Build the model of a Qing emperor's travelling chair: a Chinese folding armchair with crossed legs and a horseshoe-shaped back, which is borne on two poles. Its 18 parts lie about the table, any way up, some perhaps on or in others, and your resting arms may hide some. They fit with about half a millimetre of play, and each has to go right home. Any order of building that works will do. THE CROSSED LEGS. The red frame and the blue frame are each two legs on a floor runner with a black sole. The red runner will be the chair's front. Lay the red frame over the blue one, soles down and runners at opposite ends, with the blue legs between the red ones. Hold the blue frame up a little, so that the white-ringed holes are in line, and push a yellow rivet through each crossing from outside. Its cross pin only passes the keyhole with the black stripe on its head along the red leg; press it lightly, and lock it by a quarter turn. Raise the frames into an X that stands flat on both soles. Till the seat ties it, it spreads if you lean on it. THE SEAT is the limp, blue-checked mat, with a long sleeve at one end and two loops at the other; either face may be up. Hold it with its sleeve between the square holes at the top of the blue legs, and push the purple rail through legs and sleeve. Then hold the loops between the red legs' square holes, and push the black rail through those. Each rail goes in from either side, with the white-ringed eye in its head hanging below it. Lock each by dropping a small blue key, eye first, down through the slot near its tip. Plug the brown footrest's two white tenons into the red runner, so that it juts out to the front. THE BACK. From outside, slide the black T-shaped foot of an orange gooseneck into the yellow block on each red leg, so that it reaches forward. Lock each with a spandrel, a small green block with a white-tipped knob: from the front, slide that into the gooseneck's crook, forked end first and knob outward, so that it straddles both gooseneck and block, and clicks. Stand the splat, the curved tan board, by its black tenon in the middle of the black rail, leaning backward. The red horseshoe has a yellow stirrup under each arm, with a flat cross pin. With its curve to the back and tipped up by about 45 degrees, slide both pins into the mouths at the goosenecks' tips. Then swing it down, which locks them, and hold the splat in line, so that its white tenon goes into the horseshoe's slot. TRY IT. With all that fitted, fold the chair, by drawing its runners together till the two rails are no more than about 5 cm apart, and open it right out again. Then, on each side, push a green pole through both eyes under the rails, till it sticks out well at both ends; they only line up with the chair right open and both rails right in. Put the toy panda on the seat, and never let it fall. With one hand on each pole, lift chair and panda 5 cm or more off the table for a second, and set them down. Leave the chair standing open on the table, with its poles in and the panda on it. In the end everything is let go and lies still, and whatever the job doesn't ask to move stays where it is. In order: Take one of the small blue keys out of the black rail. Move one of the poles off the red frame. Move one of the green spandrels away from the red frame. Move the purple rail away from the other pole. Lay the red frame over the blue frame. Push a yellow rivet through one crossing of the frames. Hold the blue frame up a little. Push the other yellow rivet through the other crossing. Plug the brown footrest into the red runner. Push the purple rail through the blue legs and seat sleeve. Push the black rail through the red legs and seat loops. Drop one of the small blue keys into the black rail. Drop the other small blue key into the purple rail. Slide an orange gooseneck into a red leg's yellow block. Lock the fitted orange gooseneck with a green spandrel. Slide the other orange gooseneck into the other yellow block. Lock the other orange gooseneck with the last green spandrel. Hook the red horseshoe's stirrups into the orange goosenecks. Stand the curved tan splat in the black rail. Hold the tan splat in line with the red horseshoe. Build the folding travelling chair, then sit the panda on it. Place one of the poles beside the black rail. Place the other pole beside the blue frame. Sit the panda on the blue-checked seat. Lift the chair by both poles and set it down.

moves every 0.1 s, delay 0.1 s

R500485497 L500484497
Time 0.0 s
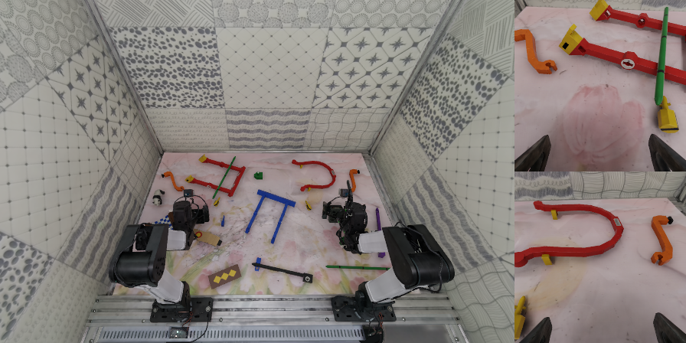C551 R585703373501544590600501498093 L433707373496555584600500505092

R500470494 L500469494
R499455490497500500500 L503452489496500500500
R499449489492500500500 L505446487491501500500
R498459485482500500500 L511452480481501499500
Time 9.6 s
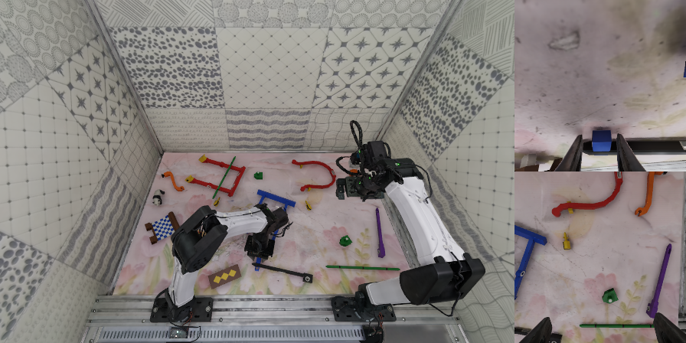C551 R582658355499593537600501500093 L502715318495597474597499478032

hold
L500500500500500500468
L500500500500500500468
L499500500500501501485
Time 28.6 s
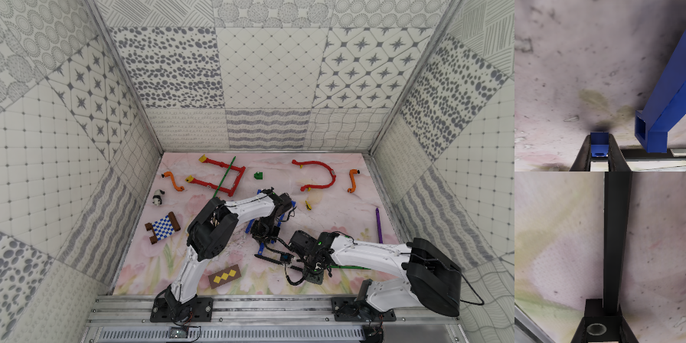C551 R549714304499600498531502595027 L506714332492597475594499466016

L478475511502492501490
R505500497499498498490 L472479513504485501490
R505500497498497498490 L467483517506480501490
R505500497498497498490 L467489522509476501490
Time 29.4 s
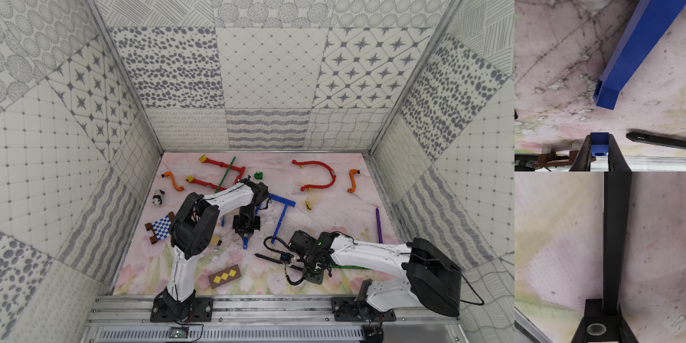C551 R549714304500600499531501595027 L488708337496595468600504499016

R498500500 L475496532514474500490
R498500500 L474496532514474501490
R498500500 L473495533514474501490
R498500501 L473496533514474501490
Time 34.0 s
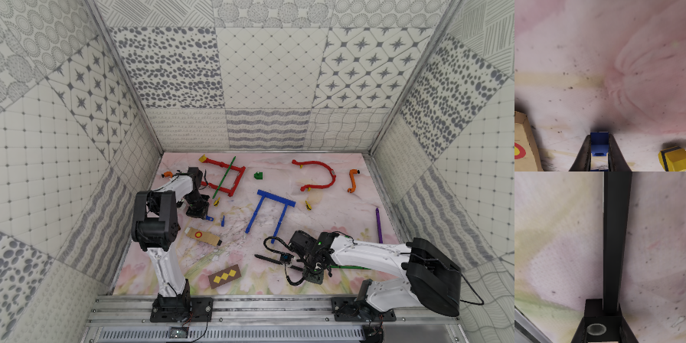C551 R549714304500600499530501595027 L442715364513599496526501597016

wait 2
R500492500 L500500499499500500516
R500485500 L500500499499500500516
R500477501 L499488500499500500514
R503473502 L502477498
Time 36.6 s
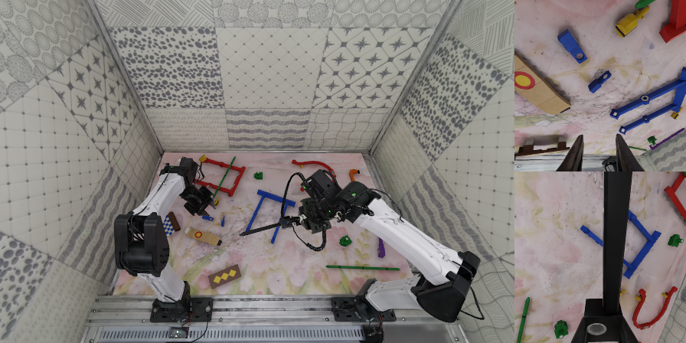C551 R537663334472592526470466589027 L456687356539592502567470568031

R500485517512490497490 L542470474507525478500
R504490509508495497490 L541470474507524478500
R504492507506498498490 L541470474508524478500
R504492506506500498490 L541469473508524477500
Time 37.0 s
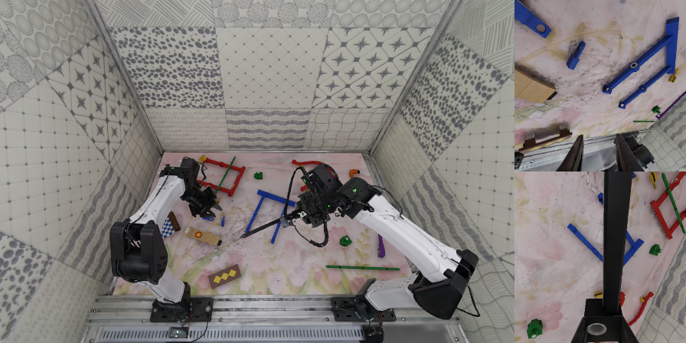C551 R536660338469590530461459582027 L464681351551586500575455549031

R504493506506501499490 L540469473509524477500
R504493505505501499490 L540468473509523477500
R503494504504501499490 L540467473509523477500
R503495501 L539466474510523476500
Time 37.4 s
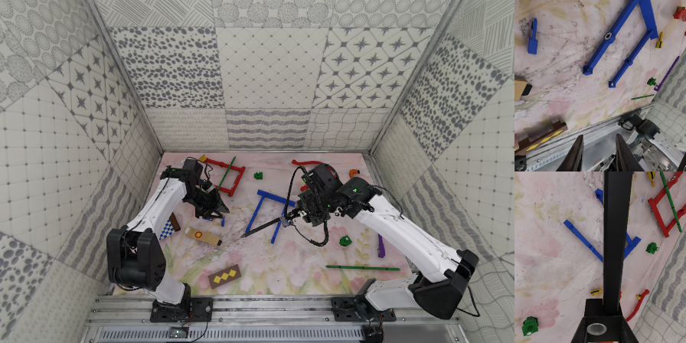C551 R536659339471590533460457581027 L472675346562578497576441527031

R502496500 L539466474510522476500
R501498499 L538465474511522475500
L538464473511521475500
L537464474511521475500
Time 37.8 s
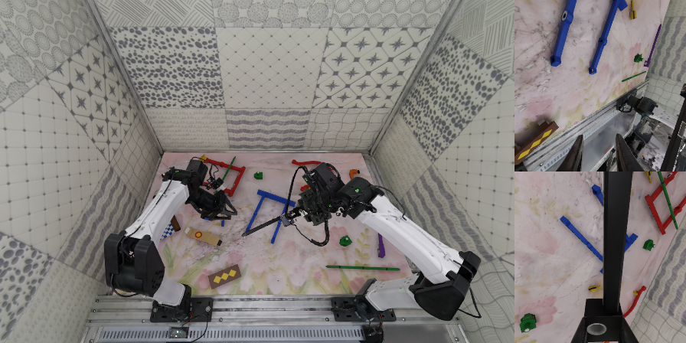C551 R537658340471589535460456580027 L479669342571570493571430507031

L537463474511521474500
L535464476511519475500
L532466478510517476500
L528468481509515478500
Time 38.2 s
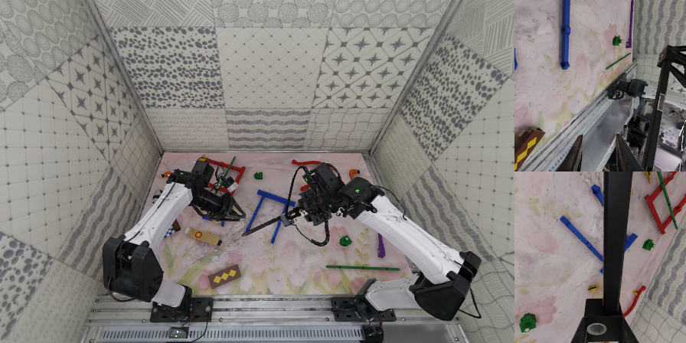C551 R537658340471589535460455580027 L487663336579560486559420487031

L521474485506511481500
L519476486504510483500
L518477486504509484500
L518476486504509484500
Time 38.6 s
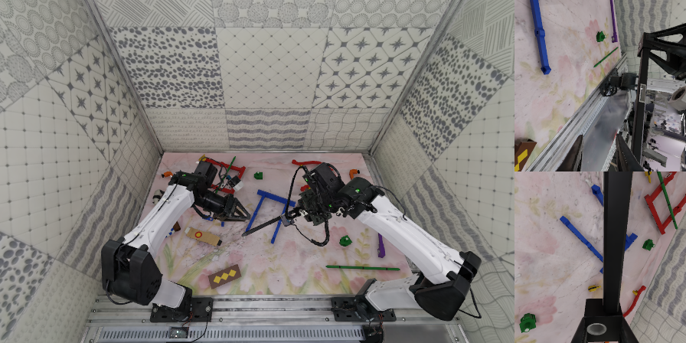C551 R537658340471589535460455580027 L492658333583553483548416474031

L517476486503509484500
L516477486503509485500
L516478486503509485500
L516478486503508486500
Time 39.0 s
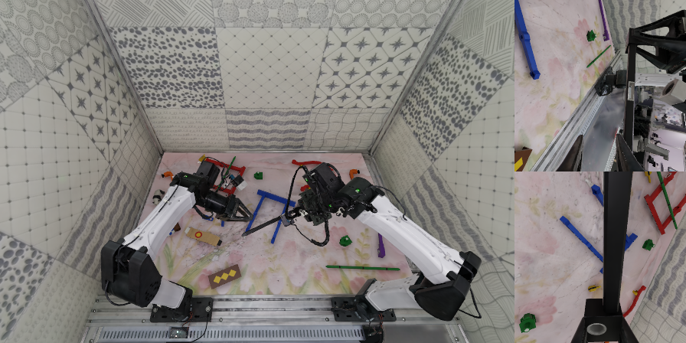C551 R537658340471589535460455580027 L495656332585549481542415469031

L513479488502507487500
L511481489500506488500
L509483489499505489500
L509484490499505490500
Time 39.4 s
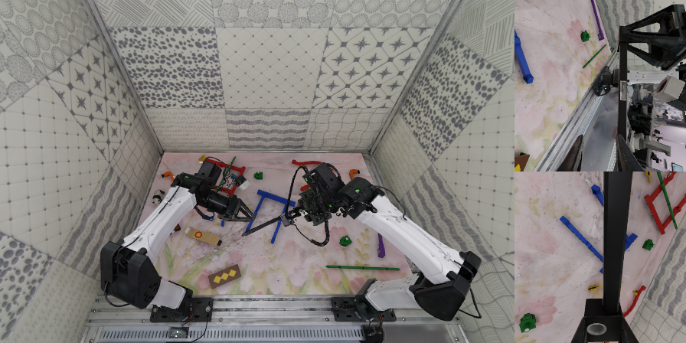C551 R537658340471589535460455580027 L496655331586547480539415465031

L508484490499505490500
L508484489498505490500
L507485491499504491500
L506487493499503492500
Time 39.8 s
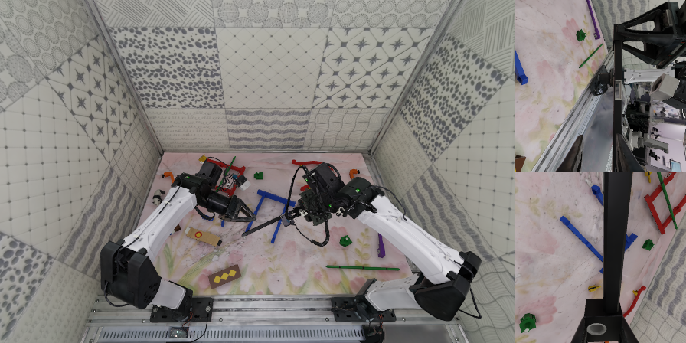C551 R537658340471589535460455580027 L497654330587544478535413465031

L504490495499502494500
L502495497499501496500
hold
hold
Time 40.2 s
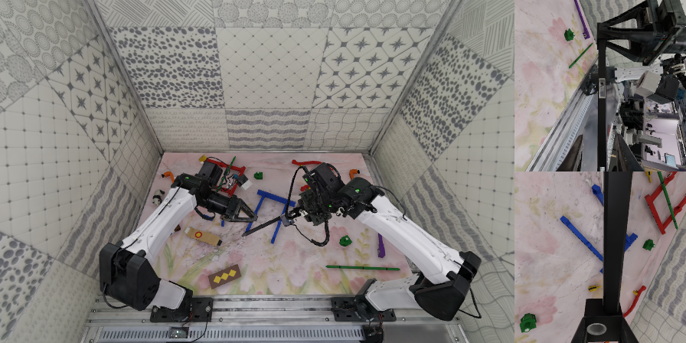C551 R537658340471589535460455580027 L498651328589539476529411465031

hold
hold
L508504499
L514506498
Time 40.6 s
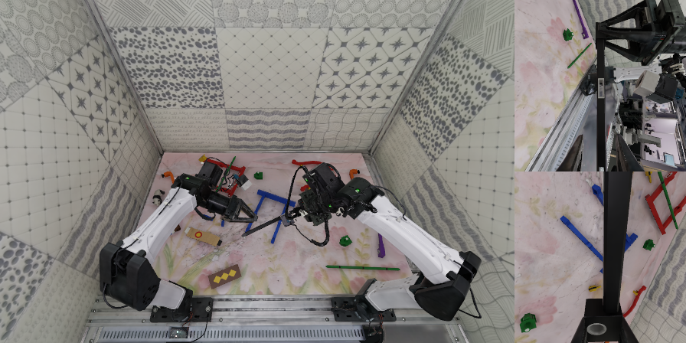C551 R537658340471589535460455580027 L498651328589538476528411465031

L518507497
L516506501
L512505505502497502500
L510505507502497503495
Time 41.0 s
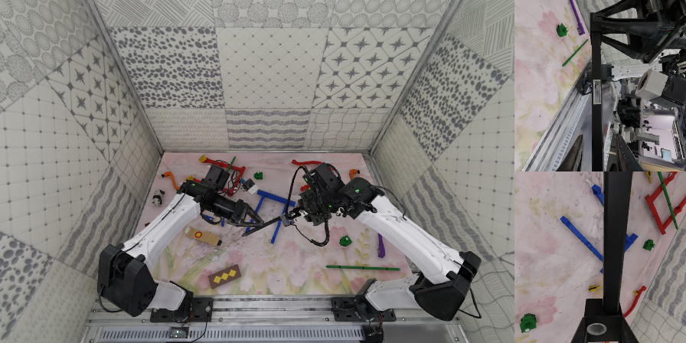C551 R537658340471589535460456580027 L503652325589536473526410465031

L508506507502497503495
L508507506502497503500
L508508505501497503500
L508507504501497503500
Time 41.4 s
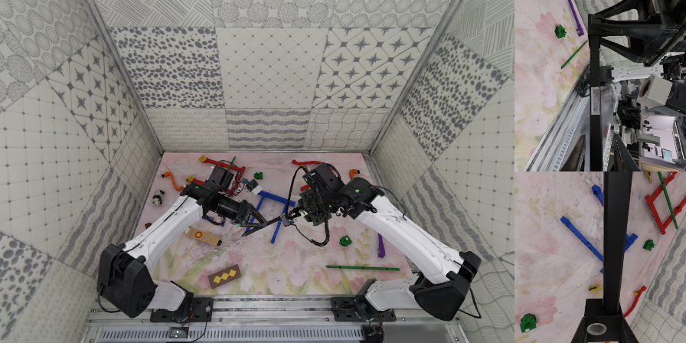C551 R537658340471589535460456580027 L506653325589536473526410465027

L506505505502496503500
L504504506502496503500
L502504507502496503500
L501504507502497503500
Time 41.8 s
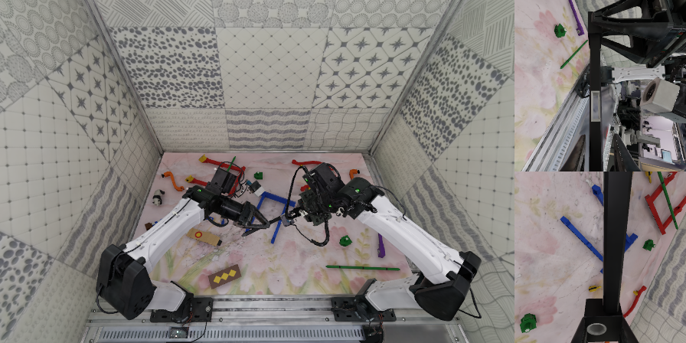C551 R537658340471589535460456580027 L508654324589537473527410465027

L500504507502497503500
L500504506502497503500
L500504506502497503500
L500503505502498502500
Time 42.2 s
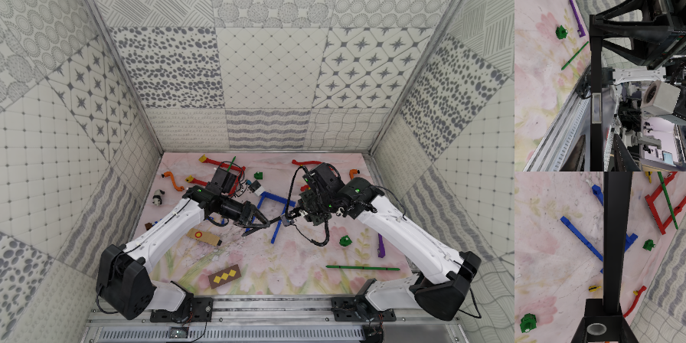C551 R537658340471589535460456580027 L508654325589537475528410465027

L500502503
L500501502
hold
hold
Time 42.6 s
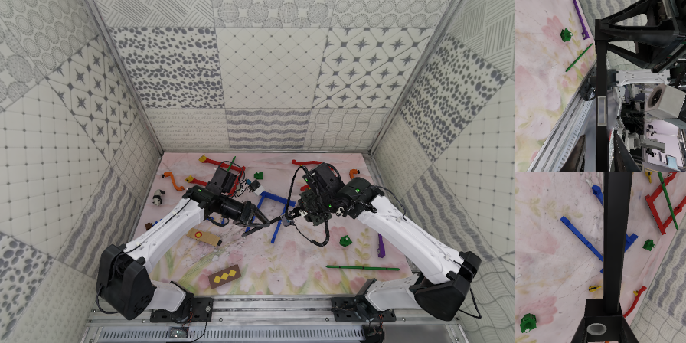C551 R537658340471589535460456580027 L508655326589539476530411464027

L500500500500500500473
L500500500500500500473
L500500500500500500490
L500500500500500500490
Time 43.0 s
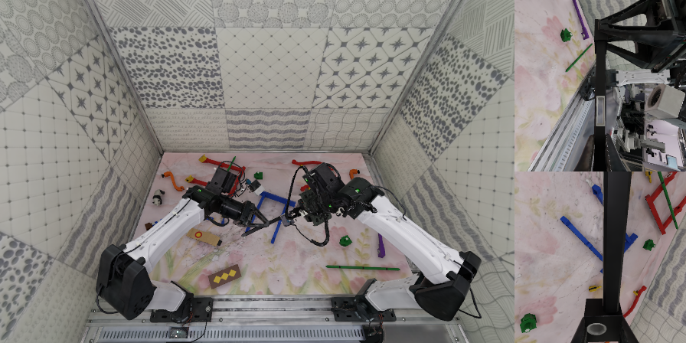C551 R537658340471589535460456580027 L508655326589539476529411464011

L500500500500500500490
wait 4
R500499500500500500516
R500499500500500500516
R500499500500500500515
hold
hold
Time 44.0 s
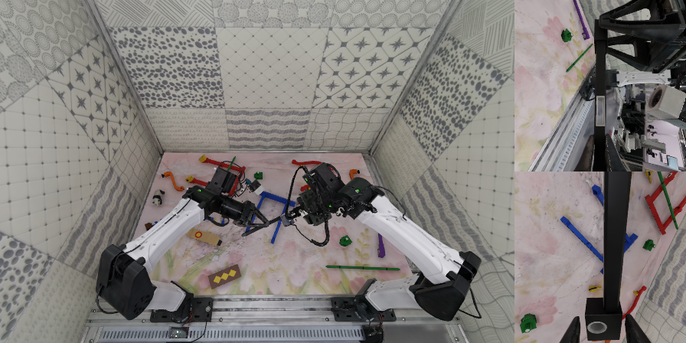C551 R537658339471589535460456580041 L508655326589539477530412464011

hold
R504488496
R508477491
R511467487
R513465484
R512478486
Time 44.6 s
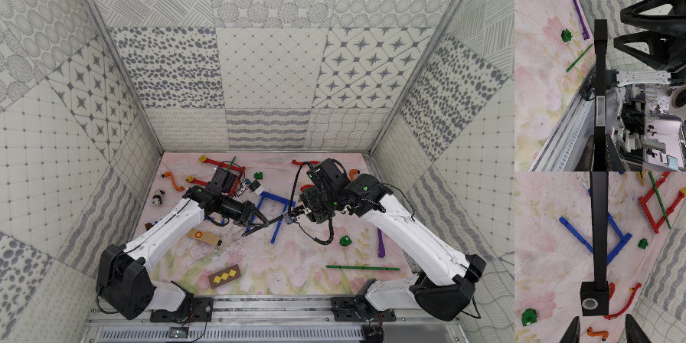C551 R538651338470588537461454580042 L508655326589539477530412464011

R509492489497500498500
R506502492497499498500
R504503495
R502501497
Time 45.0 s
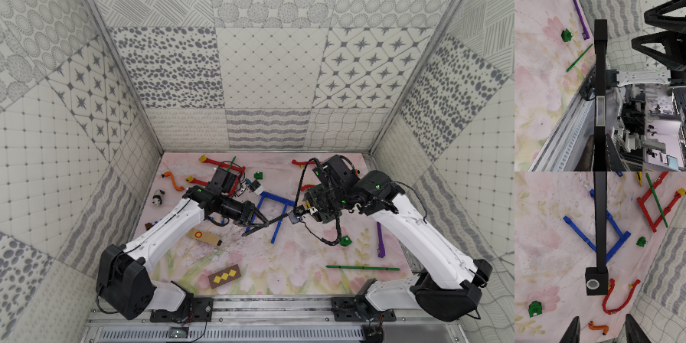C551 R540646336470588536461454580042 L508655326589539477530412464011

R502501497
R501501498
hold
hold
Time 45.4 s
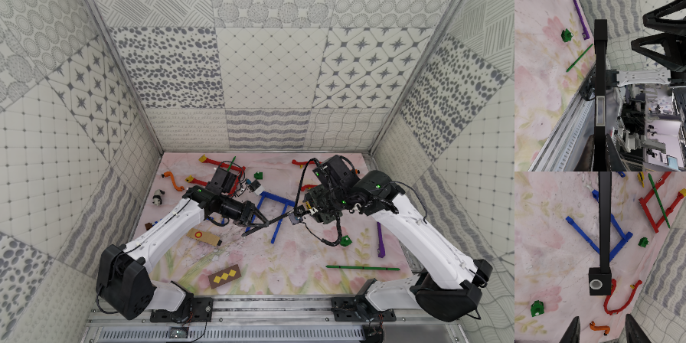C551 R540647335470589535461455580042 L508655326589539477530412464011

hold
L502512497507502503490
L505524494514504506490
L506536492521505508490
L506539494525505509490
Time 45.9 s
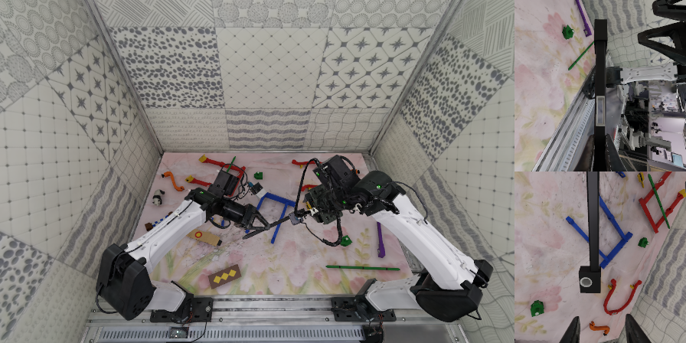C551 R540647335470589535460455580042 L509659324587543475531414459011

L505539499529504509490
L506537502531504508490
L506538503532504507490
L507537504533503507490
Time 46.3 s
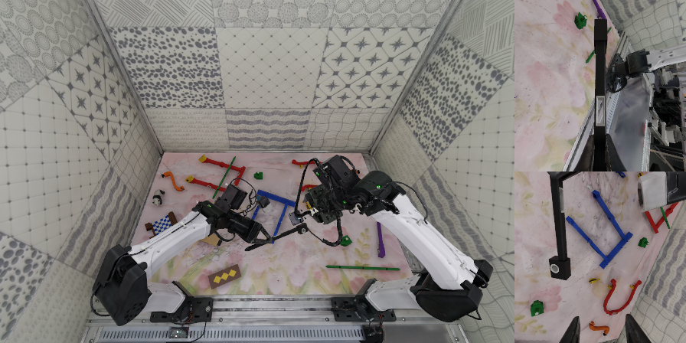C551 R540647335470589535460455580042 L511671318581555479534427440011

L507536506533503506490
L508535507534503505490
L509534509534503504490
L510534509534502503490
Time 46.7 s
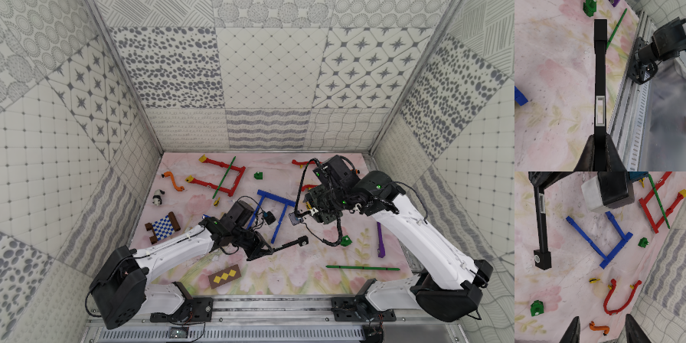C551 R540647335470589535460455580042 L513685314575565488533448421011

L511532510534502502490
L511531511535502501490
L512529512534501501490
L512528513532500500490
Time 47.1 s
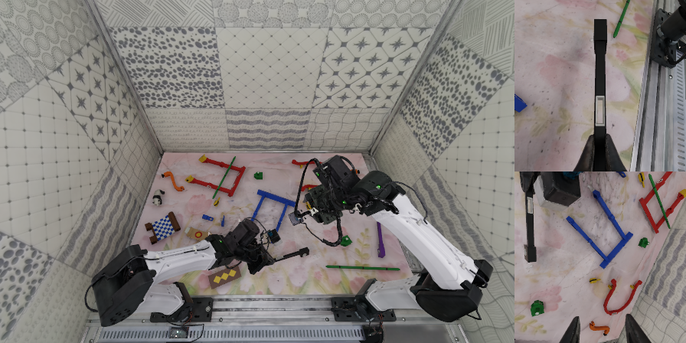C551 R540647335470589535460455580042 L514698310572570500528472408011

L511520515527499499490
L510514518521497498490
L509508519516496497490
L507508516512497497490
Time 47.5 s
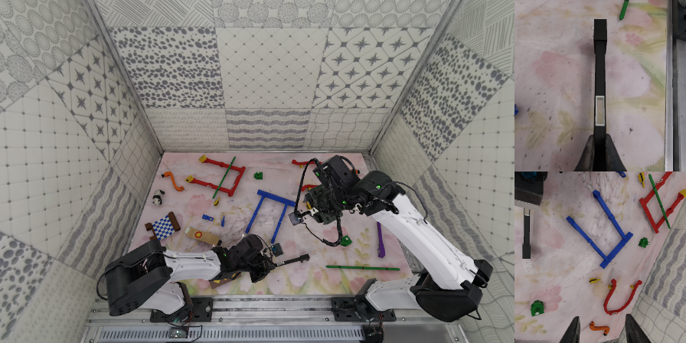C551 R540647335470589535460455580042 L516708309570570512525491404011

L505508512509497497490
L504507509508498498490
L504506508507498498490
L503504508506498498490
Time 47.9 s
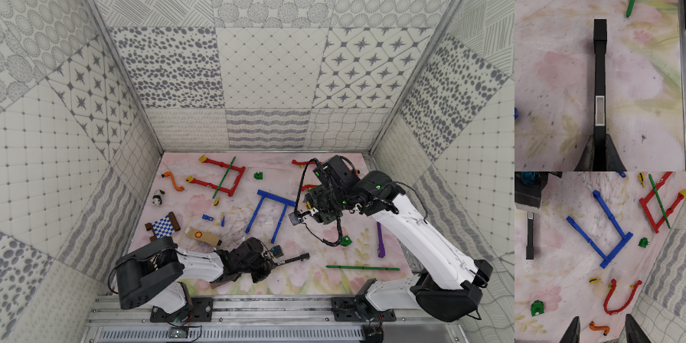C551 R540647335470589535460455580042 L517711311571569516525496403011

L502504508505498499490
L502504508505498499490
L501505508504497499490
L500507507504497500490
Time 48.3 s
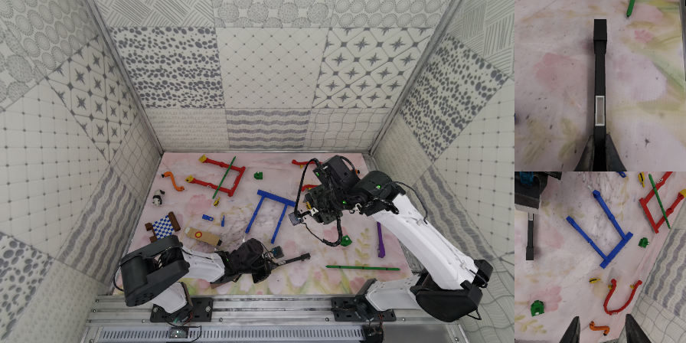C551 R540647335470589535460455580042 L517712311572568517525497403011

L500505507504497500490
L500503506504497500490
L499503506503498500490
L499503506503498500490
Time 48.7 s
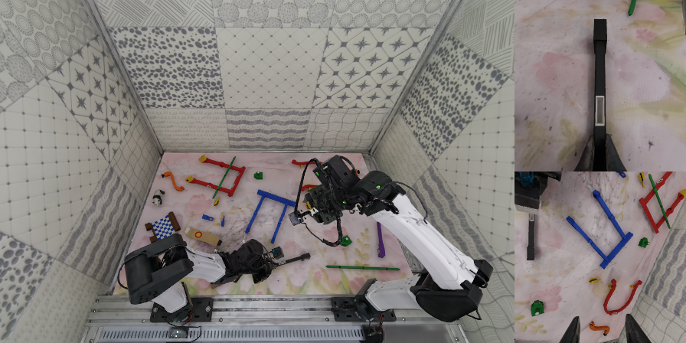C551 R540647335470589535460455580042 L517713311572567518525498403011

L499502506503498501490
L499502506503498501490
L499502505502498501490
L499502504
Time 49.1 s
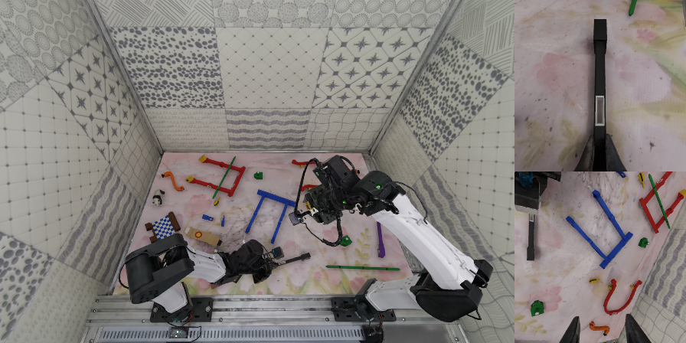C551 R540647335470589535460455580042 L518713312572567518525499403011

L499502503
L498501502
L498501500
L499501500
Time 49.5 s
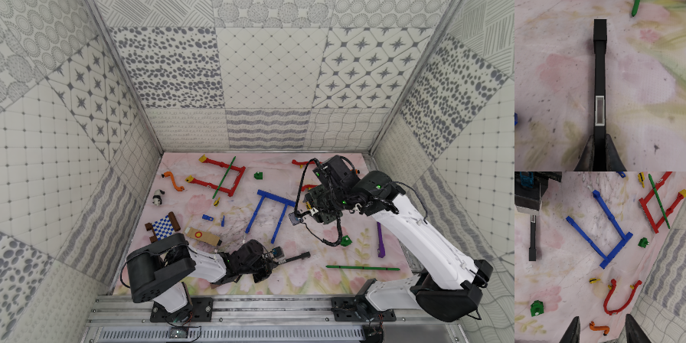C551 R540647335470589535460455580042 L518713312572566520526500403011

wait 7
R499506503497507501500 L499501499500500500516
R497512506494515503500 L499501499500500500516
R496517508491521504500 L491493497500500500514
R495521511490524505500 L484485495
R495521512490526505500 L479476493
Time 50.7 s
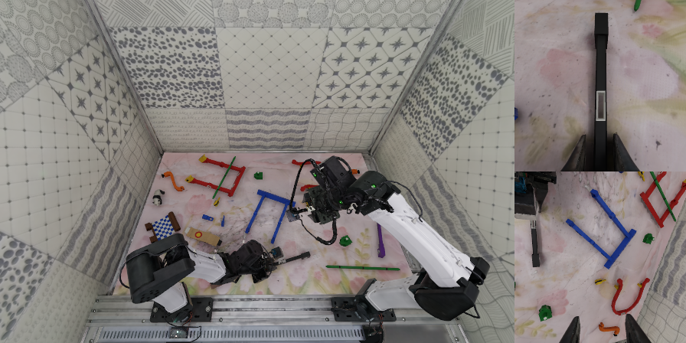C551 R540650336471590533470459586042 L516714312571568520527501404026

R496521512490527505500 L477473494
R496517512492526505500 L476483507498497501500
R497516511493524504500 L475495520496494504500
R498515510494522504500 L476502530495492505500
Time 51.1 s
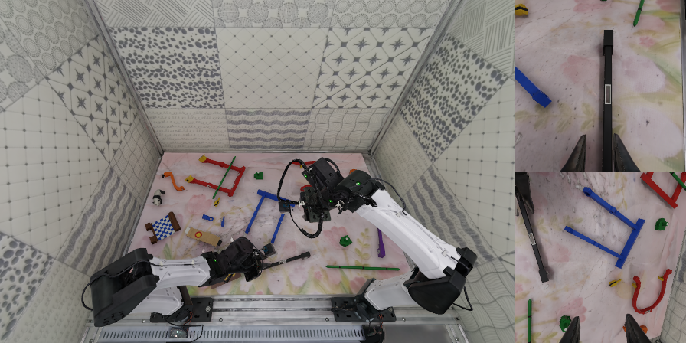C551 R538656338474592530492467594042 L509706314571566525531502405026

R498514510494521503500 L481497534496492504500
R498515510494521503500 L486491536498493501500
R498515511494521502500 L487490537498493501500
R499511509496516501500 L493492524499497500500
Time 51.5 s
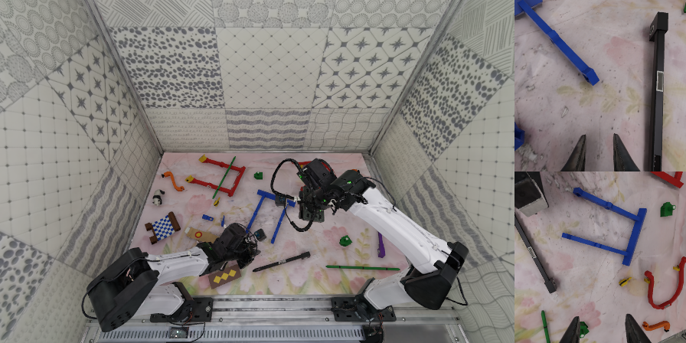C551 R536660340476593528510473596042 L500707326562572532544501410026

R500511509496516501500 L493492524499497500500
R500512508496516502500 L491492527498496499500
R499514509495518502500 L487490538498493500500
R499516510495519501500 L487489541498492500500
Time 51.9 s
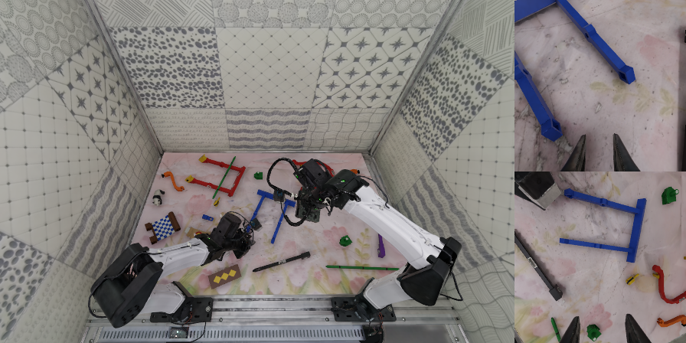C551 R536663341478593527524478595042 L495706336556574536552501415026

R498516510495520501500 L487489540499492500505
R499516510495521501500 L486491539498492500500
R499515510495521502500 L485492539498492500500
R499515510495521501500 L485491540498492500500
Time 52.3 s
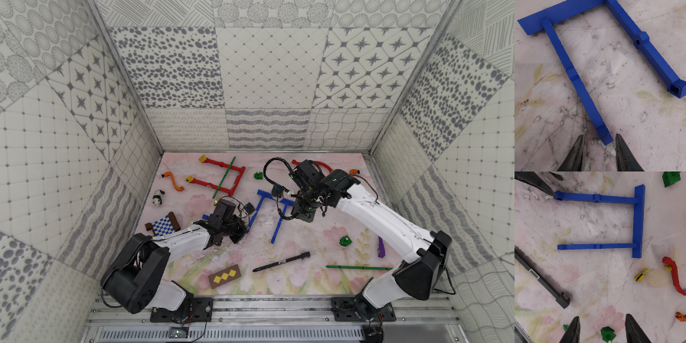C551 R535667343480595526540484590042 L489705349549577541563501422030

R499516510495521501500 L484491540498491500500
R500512508497516500500 L491492527499495499500
R500511508497516501500 L490493528499494500500
R500512508497516501500 L487494531498493501500
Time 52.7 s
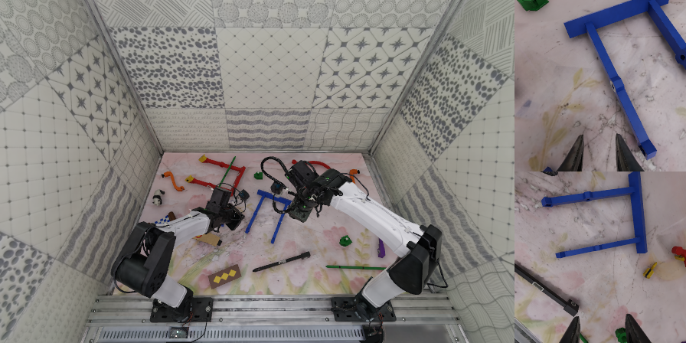C551 R534670345482595524554489583042 L484704360544579544570501429030

R500515509496518500500 L483493541498490501500
R500518509495519500500 L480491545499489501500
R500518509496520500500 L480492543498488501500
R500516510496521500500 L479494542497488501500
